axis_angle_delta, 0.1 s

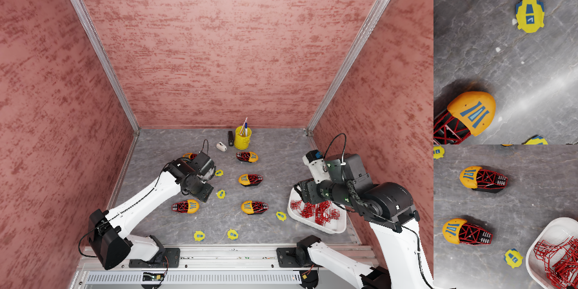R 166 -245 333, 56 16 -81, 27 -96 0, 66. L 212 116 175, 19 -17 -97, -50 -86 5, 66. Camera -113 59 888, 63 -1 -77, 0 -100 1

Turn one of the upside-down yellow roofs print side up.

right position: 0.0 0.0 0.0; gripper: 6.6
left position: 2.1 -3.1 -2.4; rotation: 0.39 0.84 0.38 3.8; gripper: 6.6
